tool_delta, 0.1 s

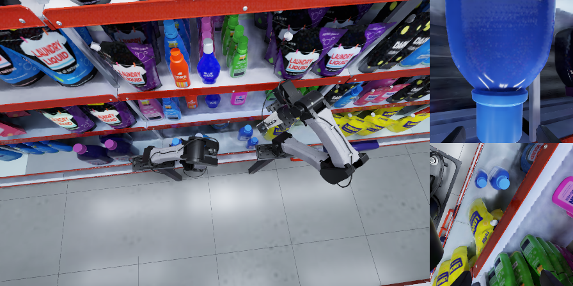R 254 767 344, -9 96 27, -55 -27 79, 65. L -219 1058 314, -47 43 77, -85 -1 -52, 67. Camera 1288, 0 96 29, 100 0 0

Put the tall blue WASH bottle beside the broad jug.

R500500500500500500499 L505498513503500499499
